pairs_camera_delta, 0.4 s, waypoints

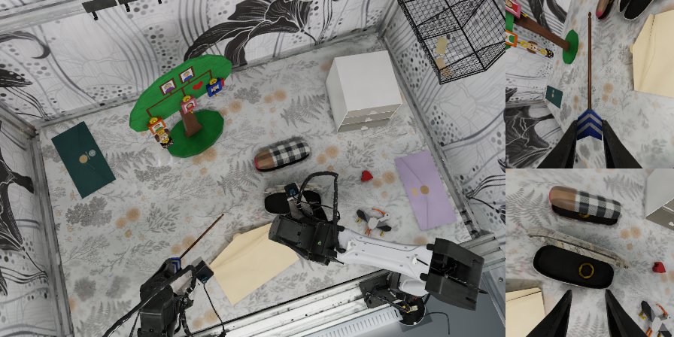R 135 110 1046, -1 -35 94, 91 -39 -13, 46. L -182 228 893, -2 -47 88, 59 71 39, 31. Camera 1112, 0 -28 -96

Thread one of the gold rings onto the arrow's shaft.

R: position x=-5 y=+1 z=+11 rotation rx=-3.8 ry=-6.7 rz=+18.5 grip=+1 | L: position x=+0 y=+0 z=+0 grip=-31
